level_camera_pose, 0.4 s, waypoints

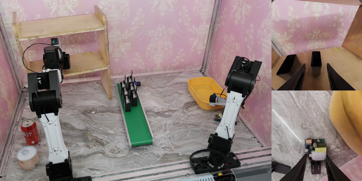R 453 834 936, -22 97 13, 43 -3 90, 48. L -370 576 1092, -11 16 98, 99 0 11, 56. Camera 852, 0 58 81, 100 0 0
R613709484478597513543497590048 L408644523489516598599500511056

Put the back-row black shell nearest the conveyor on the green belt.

R613703484478597514543497590042 L408648526488519597599500512056
